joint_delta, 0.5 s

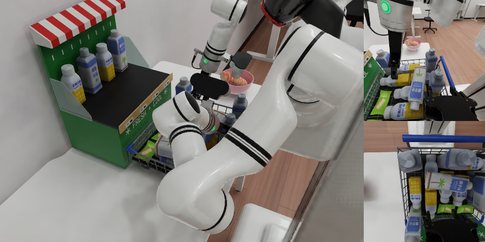R joints 72 88 -141 -109 62 88 -84, 311 -78 197, 28 3 -96, -3 100 2, 61. L joints -19 -85 125 114 -84 -59 50, 177 14 198, -8 -71 -70, -99 10 0, 53. Camera 6 646 783, 33 -68 -65, -90 -44 0

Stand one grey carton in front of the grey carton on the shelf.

R526521492527498495464501 L500500500500500500500501
